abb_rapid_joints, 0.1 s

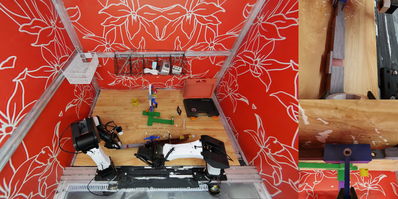R joints 82 106 68 -37 42 -112, 170 49 74, 70 9 -71, -12 99 0, 6. L joints 25 103 51 -80 33 109, 164 274 54, -28 -73 -63, -86 -10 49, 48. Camera -138 59 881, 65 1 -76, 0 -100 -1
T_ROB_R: MoveAbsJ [81.9,105.8,68.3,-37.2,42.4,-112.0], vmax, fine, tool0;
T_ROB_R: g_MoveTo 5.9;
T_ROB_L: MoveAbsJ [24.8,102.6,51.5,-80.0,33.3,108.6], vmax, fine, tool0;
T_ROB_L: g_MoveTo 47.7;

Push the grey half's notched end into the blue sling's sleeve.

T_ROB_R: g_MoveTo 0.0;
T_ROB_L: MoveAbsJ [24.1,102.3,51.3,-79.4,34.2,107.8], vmax, fine, tool0;
T_ROB_L: g_MoveTo 3.7;
